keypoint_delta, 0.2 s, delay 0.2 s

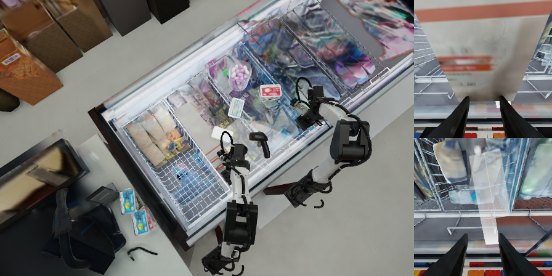R 466 1213 352, 2 100 -3, 81 0 58, 50. L 121 1212 108, 0 100 -2, 82 1 58, 49. Camera 1620, 0 97 23, 100 0 0

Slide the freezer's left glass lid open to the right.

R514530517502500509492499506 L514534517503500508498502500
